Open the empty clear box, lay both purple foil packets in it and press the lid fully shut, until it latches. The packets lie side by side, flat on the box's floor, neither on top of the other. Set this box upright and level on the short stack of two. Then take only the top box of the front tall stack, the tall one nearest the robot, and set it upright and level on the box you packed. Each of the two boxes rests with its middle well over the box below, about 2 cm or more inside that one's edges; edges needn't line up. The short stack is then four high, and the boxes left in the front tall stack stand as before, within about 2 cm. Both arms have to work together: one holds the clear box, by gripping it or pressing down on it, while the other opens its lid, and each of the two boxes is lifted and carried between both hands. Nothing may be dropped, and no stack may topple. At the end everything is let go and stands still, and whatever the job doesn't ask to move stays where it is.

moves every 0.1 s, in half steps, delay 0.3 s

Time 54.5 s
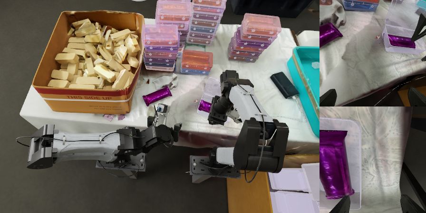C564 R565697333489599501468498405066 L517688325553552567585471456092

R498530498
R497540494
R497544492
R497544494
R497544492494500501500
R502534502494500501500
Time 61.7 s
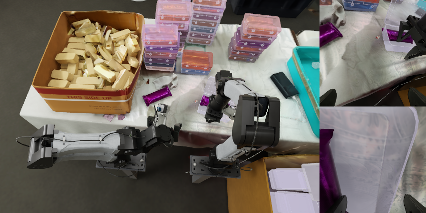C564 R566709342491600499469496405074 L517688325553551567585471456092

R501496506504502504500
R501496506504502504500
R501496506504502504500
R498496504504502504500
R498496504
R498496502
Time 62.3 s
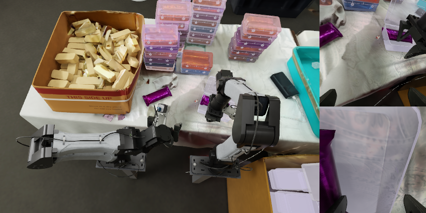C564 R566709342490600499469496405074 L517688325553551567585471456092

hold
hold
hold
hold
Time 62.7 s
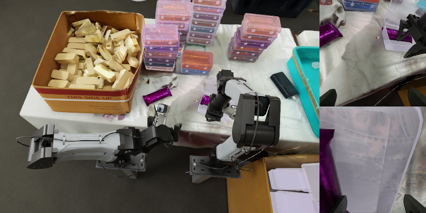C564 R566709343489599500468497405074 L517688325553551567585471456092

hold
hold
hold
hold
R497492488
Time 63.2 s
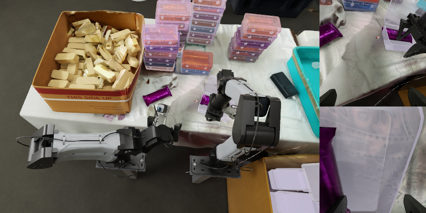C564 R566708343489599501468497405074 L517688325553551567585471456092

R494482481
R492458481
R490444481
R473434507496490498500
R453428528498478498500
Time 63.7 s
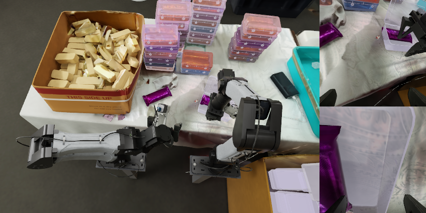C564 R566706342489599503468499405074 L517688325553551567585471456092

R415442546494460499500
R388460555490450499500
R368484562490444499500
R362494558492446499500
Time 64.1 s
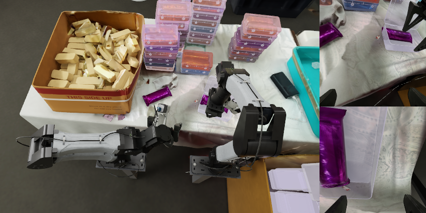C564 R561693343489599500476498403074 L517688325553551567585471456092

R360502556496448498500
R360508556500450498500
R363516552503454494500
R369522547505456491500
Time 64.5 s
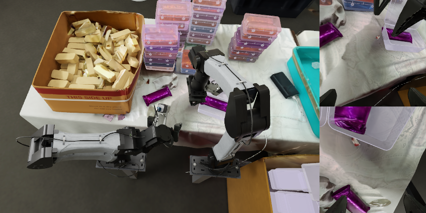C564 R539688355490599496506496400074 L517688325553551567585471456092

R392534539504464485500
R413546534504470481500
R444550525500478480500
R464548516500482480500
